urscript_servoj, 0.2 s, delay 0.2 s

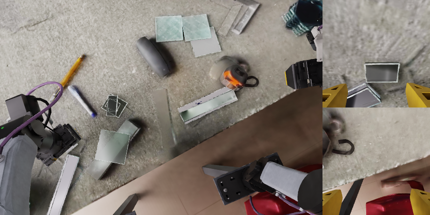R joints -48 83 71 -66 -9 -35, 212 -428 148, 24 -5 -97, -21 -98 0, 69. L joints 3 100 62 -55 0 -17, 284 247 33, -4 1 -100, 35 -94 -2, 58. Camera 149 -1 755, 19 -7 -98, -36 -93 0
servoj([-0.8447, 1.4561, 1.2380, -1.1516, -0.1527, -0.6112]) # right
rq_move(65) # right
servoj([0.0597, 1.7418, 1.0864, -0.9585, -0.0080, -0.3023]) # left
rq_move(97) # left

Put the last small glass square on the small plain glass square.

rq_move(63) # right
servoj([0.0541, 1.7275, 1.0829, -0.9348, -0.0049, -0.3163]) # left
rq_move(89) # left
